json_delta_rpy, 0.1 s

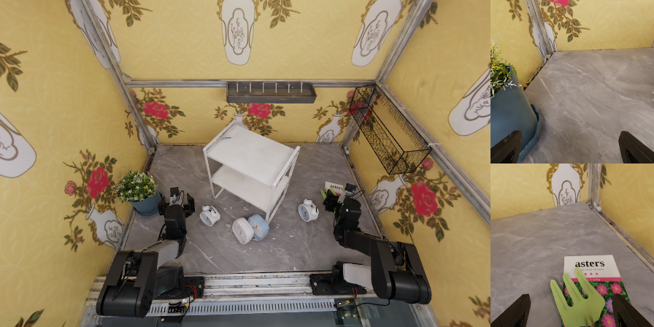R 338 -374 103, 91 -25 -33, -29 -96 -8, 73. L 326 343 114, 92 29 -26, 25 -95 -17, 92. Camera -130 61 894, 64 -2 -77, -2 -100 1

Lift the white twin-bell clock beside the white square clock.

{"right": {"position": {"x": -2.5, "y": 10.1, "z": 16.8}, "rotation": {"roll": 0.0, "pitch": -0.3, "yaw": 1.4}, "grip": 0.49}, "left": {"position": {"x": -3.1, "y": -13.8, "z": 10.0}, "rotation": {"roll": -0.7, "pitch": -2.2, "yaw": -1.1}}}
